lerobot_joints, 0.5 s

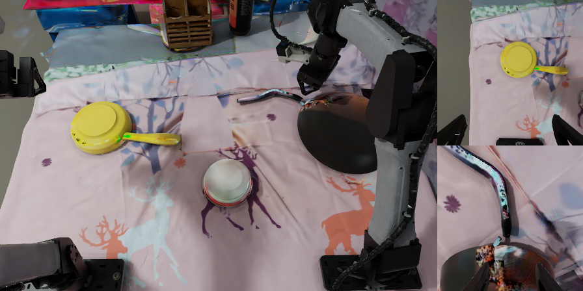R joints 8 131 116 -71 0 -45, 457 -241 86, 7 2 -100, 81 -59 5, 50. L joints 13 77 97 -84 5 11, 271 357 310, 43 1 -90, 3 -100 0, 93. Camera -78 9 722, 49 -1 -87, -2 -100 0
{"right_j1.pos": 8.3, "right_j2.pos": 130.7, "right_j3.pos": 116.3, "right_j4.pos": -71.4, "right_j5.pos": -0.3, "right_j6.pos": -45.4, "right_grip.pos": 54, "left_j1.pos": 13.5, "left_j2.pos": 77.4, "left_j3.pos": 96.9, "left_j4.pos": -84.5, "left_j5.pos": 5.3, "left_j6.pos": 10.6, "left_grip.pos": 100}

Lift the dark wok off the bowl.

{"right_j1.pos": 9.0, "right_j2.pos": 133.1, "right_j3.pos": 118.6, "right_j4.pos": -73.6, "right_j5.pos": -0.1, "right_j6.pos": -47.0, "right_grip.pos": 53, "left_j1.pos": 13.5, "left_j2.pos": 77.4, "left_j3.pos": 96.9, "left_j4.pos": -84.5, "left_j5.pos": 5.3, "left_j6.pos": 10.6, "left_grip.pos": 100}
